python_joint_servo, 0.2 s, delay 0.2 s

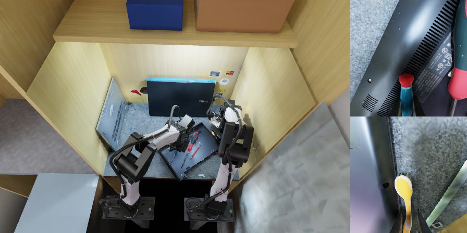R joints -12 117 83 -58 1 -45, 361 -259 24, -2 0 -100, 54 -84 -1, 17. L joints -37 105 69 -44 -2 -12, 294 -30 37, 16 -7 -98, -42 -91 -1, 13. Camera -146 -5 973, 56 -1 -83, 2 -100 2
right.servo_j([-0.212, 2.041, 1.452, -1.009, 0.010, -0.785])
right.gripper.move(0.017)
left.servo_j([-0.640, 1.836, 1.197, -0.772, -0.035, -0.205])
left.gripper.move(0.013)

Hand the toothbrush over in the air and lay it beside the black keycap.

right.servo_j([-0.212, 2.072, 1.465, -0.998, 0.014, -0.785])
left.gripper.move(0.000)
